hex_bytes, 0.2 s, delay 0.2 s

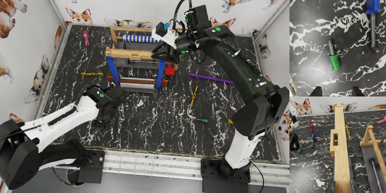R 41 537 409, -86 51 6, 8 2 100, 18. L -173 736 200, -17 98 2, 26 2 97, 39. Camera 801, 1 92 40, 100 -1 0

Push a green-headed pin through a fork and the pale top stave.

7FF8067FD800800800FFF800800800800800800913
